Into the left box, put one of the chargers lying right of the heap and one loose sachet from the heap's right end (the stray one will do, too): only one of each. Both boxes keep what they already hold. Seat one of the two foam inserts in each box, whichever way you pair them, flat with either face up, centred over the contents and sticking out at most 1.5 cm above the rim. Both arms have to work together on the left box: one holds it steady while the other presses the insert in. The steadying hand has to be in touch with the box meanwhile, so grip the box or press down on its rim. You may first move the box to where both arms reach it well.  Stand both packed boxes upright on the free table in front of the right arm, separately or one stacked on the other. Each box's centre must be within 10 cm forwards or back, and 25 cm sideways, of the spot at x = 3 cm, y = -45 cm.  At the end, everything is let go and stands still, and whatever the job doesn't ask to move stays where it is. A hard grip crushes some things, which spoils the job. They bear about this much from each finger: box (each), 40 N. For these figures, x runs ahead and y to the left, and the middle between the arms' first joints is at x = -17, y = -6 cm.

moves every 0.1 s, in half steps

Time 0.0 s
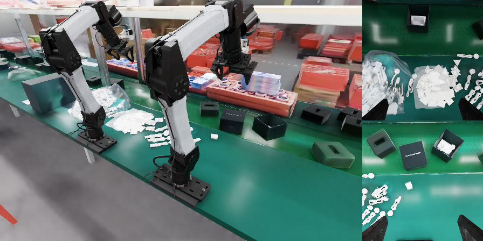C531 R547560425526589538583500444094 L432561502525588540584501446094

R509514501500504500500 L523514487499506503500
R515528501499506503500 L547526472499512503500
R518528502499506503500 L545526471497512503500
R524528502502510499500 L546526468499508503500
R532530505502512499500 L548524469501508502500
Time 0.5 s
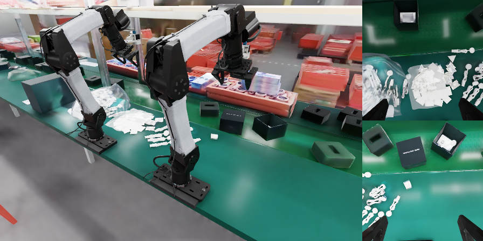C531 R548566424525590536582500442094 L440566497526590536579502438094

R536540504502514499500 L561532463501510502500
R541538506502516499500 L563534462499510503494
R543542508502516499500 L562532465501508502494
R544542509502516499500 L560532467501508502500
R546542509503516501500 L562534466499508503500
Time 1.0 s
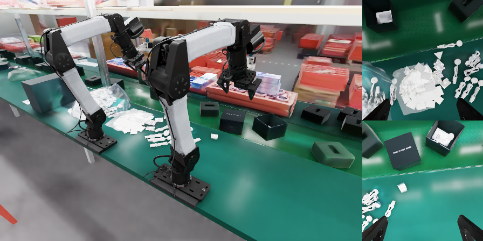C531 R554575425525591532577501436094 L454573487528591531569503428089

R547542511503518501500 L565538468500510504500
R547540511502518499500 L565540468498510505500
R547540511502518499495 L565544468498510505495
R549540512502518499495 L565542468498508505495
R551538511502518499500 L565542468498510505500
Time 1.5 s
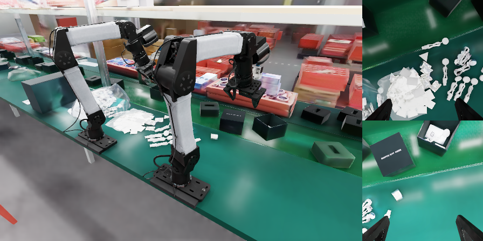C531 R561584426525592529571503430090 L468580479528592526560504420084

R551540511501518502500 L566542465498510505500
R551538511501518502500 L566544465498510505500
R551538511501518502500 L563544464498510505500
R551536511500518500492 L566544465498512507495
R554534512500518500492 L566544465498512507495
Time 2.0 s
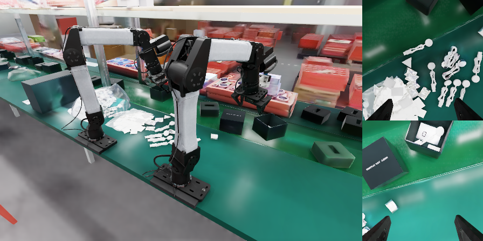C531 R569593429524594525565504424084 L481589471527594520550504414081

R554532512500518500500 L566540465500512504500
R558528513500518500495 L570532466499512503500
R561520516502518499495 L575524466500512500500
R564512519503518497500 L577522467500514500500
R564512519503518497493 L574528464500514500500
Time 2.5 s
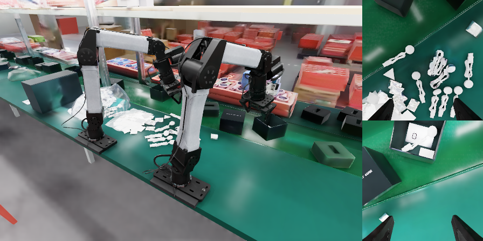C531 R577600431523595521558504419077 L495598463525596516540505408080

R563514520501518497493 L574530462499514503500
R562516518502518499500 L571530461499516503500
R562514518500518500493 L573530460497516503494
R563514515500518500493 L571532457497518503494
R561512516500518500500 L570532457495518504500
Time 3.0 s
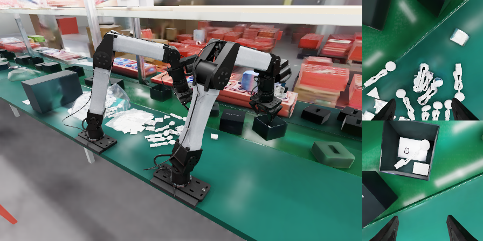C531 R588605436524595519551505414065 L509605456524596513530505405074

R556514514499518503492 L569536456496520506500
R556516514497518503492 L568538454496520506500
R553516510496518506500 L564538453496520508500
R550516509496518506492 L560542455495522510495
R543516506496518506492 L551542460495520510495
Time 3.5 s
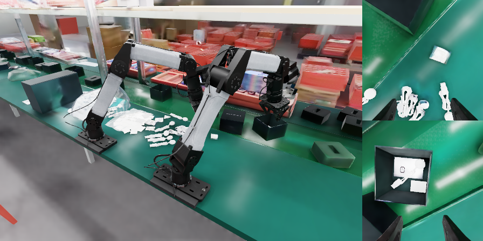C531 R598608440524595517544505410054 L523612449525596509520504402072

R535514502496516506500 L541542466495518510500
R527512499496514506500 L526538471496516512500
R519508493496510506500 L513526478495512510500
R514508493496510506495 L508524482497512510500
R512508493496508506495 L503524486497510510500
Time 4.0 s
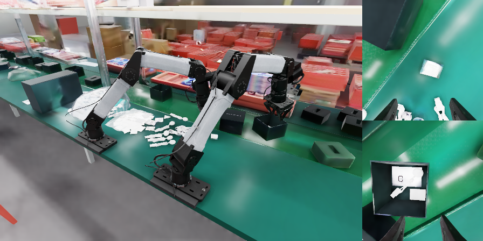C531 R604609442524596515539505408047 L532617445524597506511503401070

R513508495495508504500 L508526486497510510500
R512510493495508504500 L505528485497510510500
R510510492495508504500 L503528486497510510500
R510510492495506504500 L501526485497508510500
R511510494497506503500 L503522486497508510500
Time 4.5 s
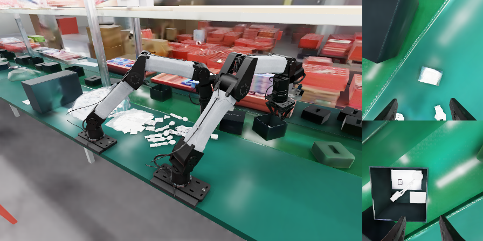C531 R606610443523596514537505407046 L535620445524597505508503400070

R511510494497506503500 L501522487497508510500
R510508492497506503500 L495520487497506510500
R507508491497506503500 L489518487497506510500
R505506490497506503500 L487516488497504510500
R503506490497506503500 L490514489496504508500
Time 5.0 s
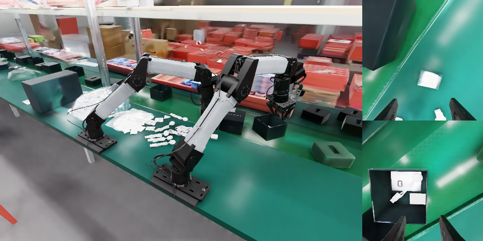C531 R606610443523596514536505407046 L536621444523597504506503400070

R503506490496504501500 L490514489496504508500
R505508492 L490514489496504508500
R504508492 L490512491498502507500
R504506494 L493508492
R500502496 L496502495
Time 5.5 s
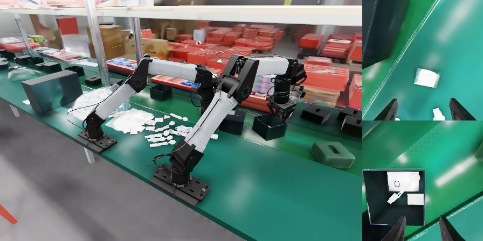C531 R607611442522597512535504406046 L535623443520598503505502400070

hold
hold
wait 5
R503512501 L503508501500510500500
R505526502502502499500 L505518502500518500500
R508538504 L508528499500528500500
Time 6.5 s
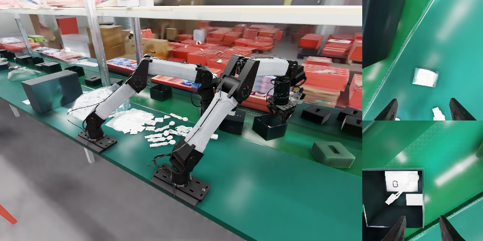C531 R607614442521597511534503406046 L535624442519598502500502400070

R512540504 L507538495500534500500
R517534506 L509542495500532500500
R520532508 L509542497499528498500
R518536508 L506546500500518500500
R515542507 L504550500499512503500
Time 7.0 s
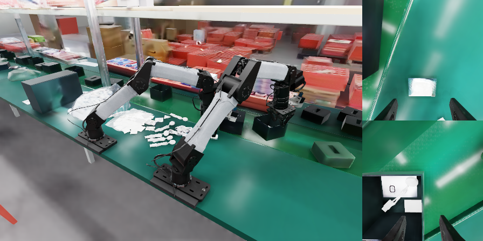C531 R608618442523596512534504406046 L536629441520598499484502401070

R513550506 L504550500499506503500
R511552507 L504550500
R508542505 L503536501
R508530504 L501524502
R505522502 L499518503
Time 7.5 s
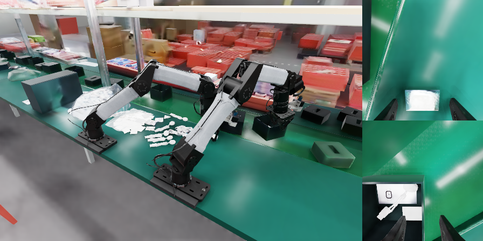C531 R609623443523596512534504406046 L537634441519598499483502402070

R504518500 L496516501
R503520501 L496516501
R502520499 L496516501
R500518500499500503460 L494514502499500503466
R500514500499500503460 L497512503498500501466
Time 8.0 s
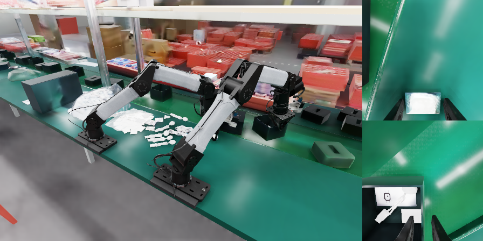C531 R610625443523597512534504406014 L538635441520598499483502402048

R500506500499500503480 L494510500499500503482
L493510498499500503494
L493508498499500503494
R500496500 L492508496499500503494
R503484501501500497500 L495496498498500501504
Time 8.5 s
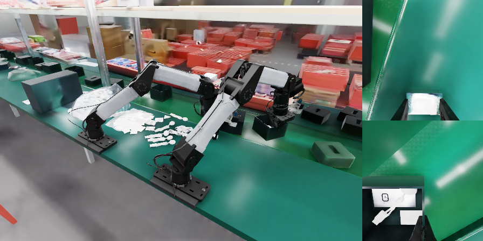C531 R610625443522597512534504406002 L538635441521598499483502402041

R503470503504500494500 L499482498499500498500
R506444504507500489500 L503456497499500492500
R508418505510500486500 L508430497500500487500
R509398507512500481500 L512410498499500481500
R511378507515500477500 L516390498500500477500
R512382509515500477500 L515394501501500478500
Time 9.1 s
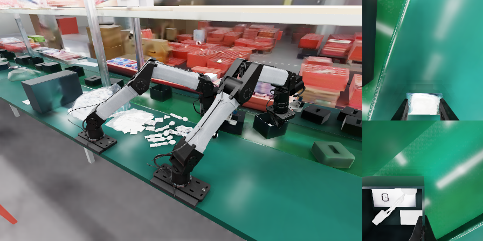C531 R610622443525596513534504406002 L538631441523597498482502402041

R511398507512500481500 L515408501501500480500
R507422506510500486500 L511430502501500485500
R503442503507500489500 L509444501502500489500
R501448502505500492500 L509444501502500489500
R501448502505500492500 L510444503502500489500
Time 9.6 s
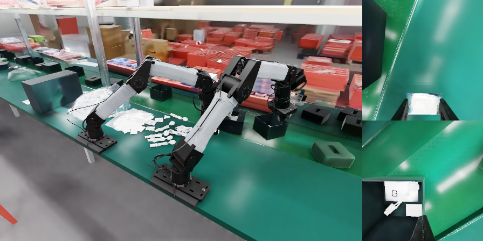C531 R611616444528595516534505406001 L539627441526597498482502402041

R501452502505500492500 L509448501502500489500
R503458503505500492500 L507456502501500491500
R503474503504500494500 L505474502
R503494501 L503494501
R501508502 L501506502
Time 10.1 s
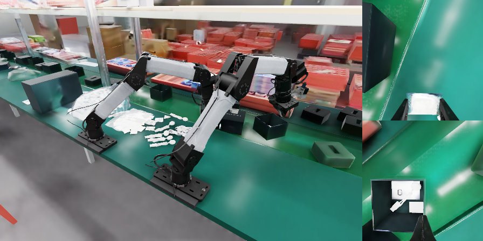C531 R611609444532593518534506406001 L540620441531595498482504402041

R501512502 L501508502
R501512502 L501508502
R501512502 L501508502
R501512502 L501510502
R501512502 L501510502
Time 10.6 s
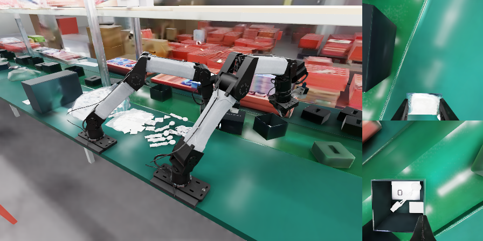C531 R611609444533593518534507406001 L540620441531595498482504402041

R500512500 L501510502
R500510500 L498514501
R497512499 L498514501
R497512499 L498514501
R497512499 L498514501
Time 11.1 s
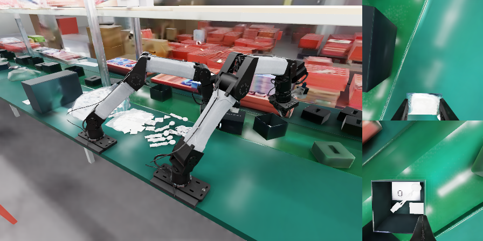C531 R612609444533593519534507406001 L540620441531595498482504402041

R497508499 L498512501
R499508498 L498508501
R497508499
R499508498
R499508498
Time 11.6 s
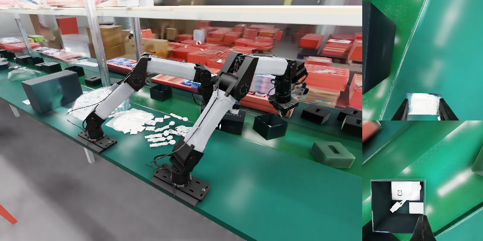C531 R611609444533593518534507406001 L540621441530595498482504402041

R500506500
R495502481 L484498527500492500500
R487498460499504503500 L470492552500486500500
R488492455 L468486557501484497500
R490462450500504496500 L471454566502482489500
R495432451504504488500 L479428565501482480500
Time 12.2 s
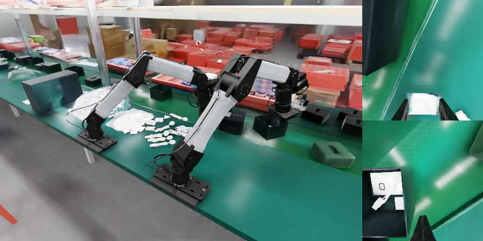C531 R608617436525596512530504405001 L532627451523597500490503401041

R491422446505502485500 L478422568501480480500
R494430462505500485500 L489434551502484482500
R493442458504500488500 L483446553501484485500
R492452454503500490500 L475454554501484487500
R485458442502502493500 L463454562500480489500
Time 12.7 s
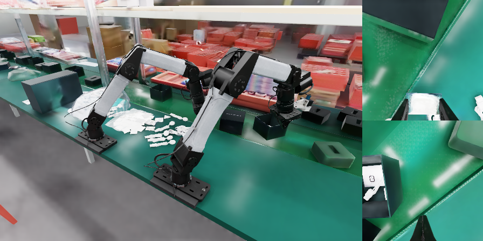C531 R606613427527595512527504404001 L527623462527596504499504400041

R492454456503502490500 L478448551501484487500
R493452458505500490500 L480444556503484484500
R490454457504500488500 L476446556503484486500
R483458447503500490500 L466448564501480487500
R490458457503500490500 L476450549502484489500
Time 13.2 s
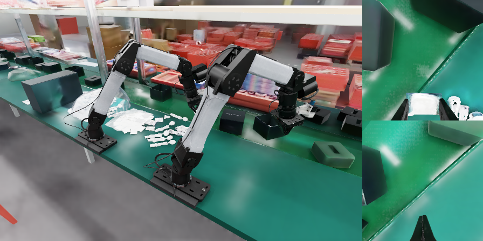C531 R602613414526596509522503403001 L519620477527596508512504401041

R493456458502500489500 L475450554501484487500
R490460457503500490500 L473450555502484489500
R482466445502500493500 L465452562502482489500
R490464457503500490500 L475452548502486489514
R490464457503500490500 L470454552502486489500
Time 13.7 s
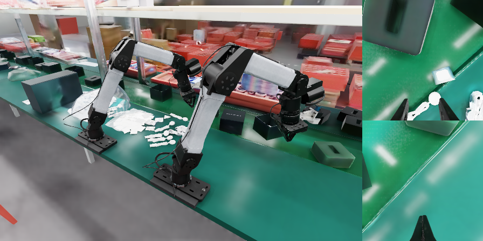C531 R600612403526596508518503402001 L512617490528595512524505403045

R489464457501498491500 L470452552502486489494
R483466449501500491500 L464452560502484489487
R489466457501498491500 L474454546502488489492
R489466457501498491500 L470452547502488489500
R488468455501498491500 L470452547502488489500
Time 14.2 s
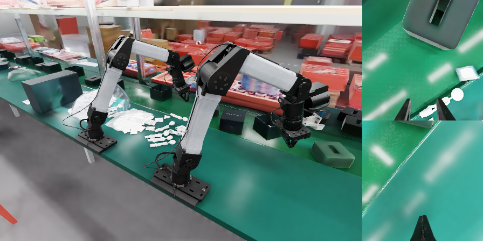C531 R597612394526596506515502401001 L505616502527595515535505407036

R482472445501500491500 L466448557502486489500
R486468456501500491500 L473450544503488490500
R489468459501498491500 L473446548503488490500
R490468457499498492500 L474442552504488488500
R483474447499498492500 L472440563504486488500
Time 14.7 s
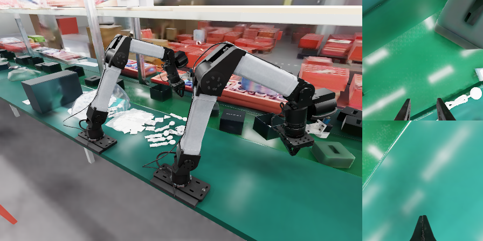C531 R594613383525597505511502401001 L498613514527595518545504411036

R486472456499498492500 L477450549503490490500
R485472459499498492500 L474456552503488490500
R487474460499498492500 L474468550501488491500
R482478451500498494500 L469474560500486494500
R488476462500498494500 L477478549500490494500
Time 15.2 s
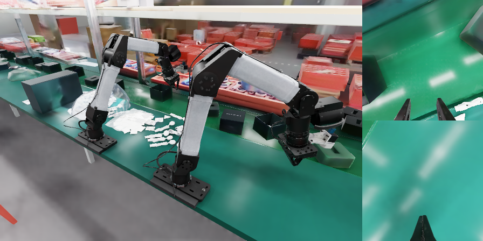C531 R591614372524597503507501400001 L490608527528593524556505417036

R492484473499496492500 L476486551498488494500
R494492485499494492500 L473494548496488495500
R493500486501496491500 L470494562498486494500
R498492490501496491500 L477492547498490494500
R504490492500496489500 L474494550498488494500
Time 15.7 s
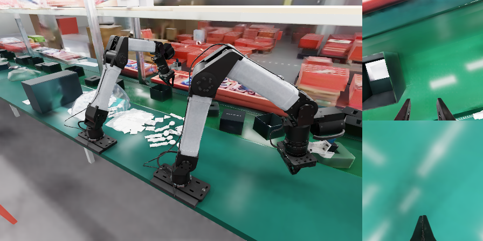C531 R588618368523597502506501400001 L482608540526593527565504424036

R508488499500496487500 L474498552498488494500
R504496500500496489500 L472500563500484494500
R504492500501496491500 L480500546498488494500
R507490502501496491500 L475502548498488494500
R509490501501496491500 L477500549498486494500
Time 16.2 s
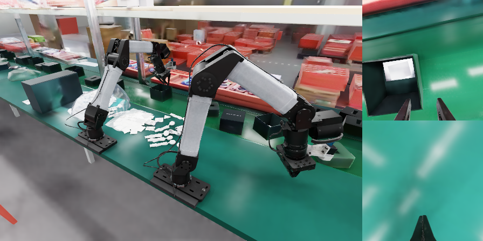C531 R589620367525597502507501400001 L476610552524593529571504430036

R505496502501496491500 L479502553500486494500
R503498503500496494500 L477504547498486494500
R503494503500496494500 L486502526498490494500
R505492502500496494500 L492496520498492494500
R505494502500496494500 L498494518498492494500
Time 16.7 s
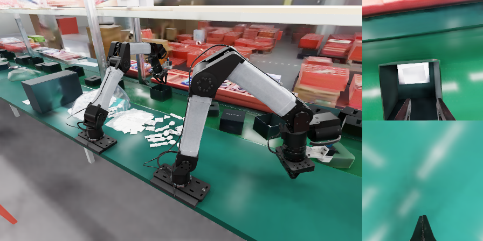C531 R589622367526596502507501400001 L471612560522593531576503435036

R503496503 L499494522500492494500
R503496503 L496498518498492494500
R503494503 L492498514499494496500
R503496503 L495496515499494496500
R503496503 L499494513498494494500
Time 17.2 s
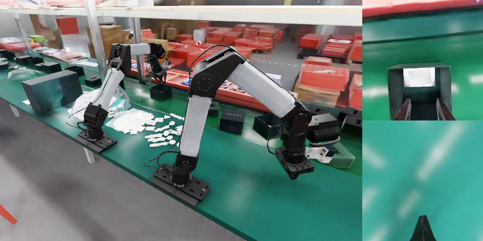C531 R589623367527596502507500400001 L469613564522592532578503438036

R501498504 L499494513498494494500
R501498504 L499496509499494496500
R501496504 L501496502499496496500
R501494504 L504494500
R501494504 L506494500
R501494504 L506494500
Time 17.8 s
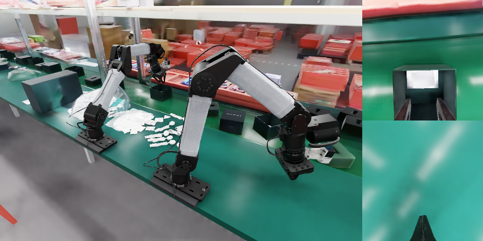C531 R589623367528596502507500400001 L468613565521592532579503439036

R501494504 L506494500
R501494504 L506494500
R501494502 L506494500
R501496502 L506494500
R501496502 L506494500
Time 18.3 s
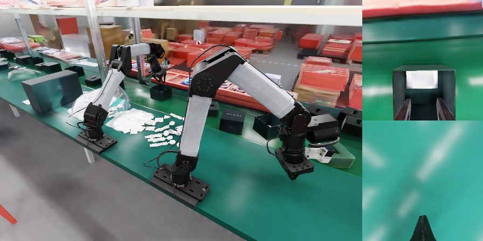C531 R589623367528596503508500400001 L468613566522592532580502440036

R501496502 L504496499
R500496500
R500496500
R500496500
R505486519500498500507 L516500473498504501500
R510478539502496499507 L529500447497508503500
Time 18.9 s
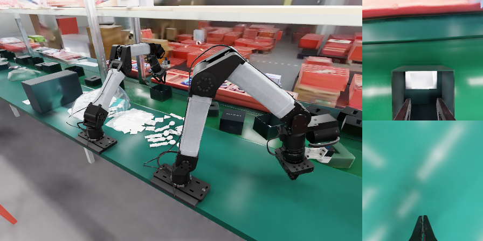C531 R589623368527596503509501400004 L468615564522593530580501440036

R511476536502498499505 L526496448497506503500
R517468545502498499511 L541468442504508500507
R518464549503500501511 L544446446512508498507
R518464555501500502506 L539444439510508498505
R516468562501498504509 L542450435510508498505
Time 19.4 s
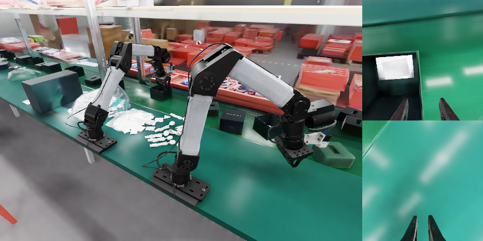C531 R592618377529595506514502401016 L475618551521595523576499435042

R511478560500500506509 L544460435509508501505
R510484556499502509505 L539468432507508502500
R511492558499502509508 L539470432507508502500
R511494560497502510508 L538468431507506502500
R512496557497502510505 L535466434507506502500
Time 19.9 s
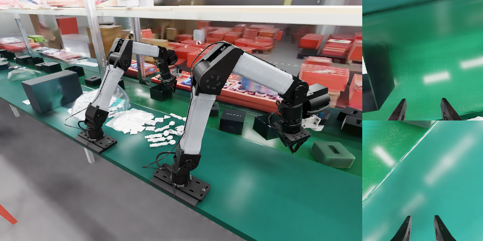C531 R596612393529595510520504402032 L485617534521596520570499429047

R514496557497500510506 L537468431507506502507
R514498557497500510506 L536474429507506502507
R514500555496502508500 L534476430507506502500
R513502559496502508505 L536478429507506502500
R514504561496502508505 L537480431507506502500
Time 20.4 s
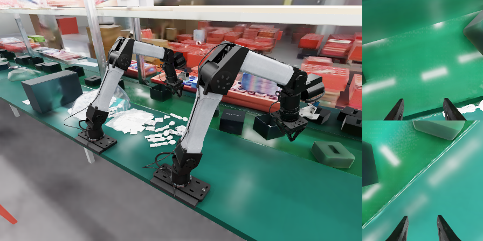C531 R599609406528595512524505403041 L494617519519597517565500424053

R515506558496500508500 L533480434505506502500
R515510558496500508500 L533484433504506500505
R515512558496500508500 L532486431504506500505
R514514557495500508500 L528490430503504503500
R515516558495500508500 L531490429505506502500
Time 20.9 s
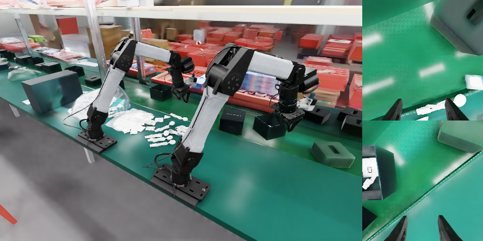C531 R603608420526595515529507404042 L503619504518597513560500420058

R513520559495500508500 L532492431505506502500
R512522557494500507500 L528498432503506503500
R512524557494500507500 L529504434503504503500
R513524553494502507500 L524510438501504504500
R512524545494502507500 L521514446502504506500
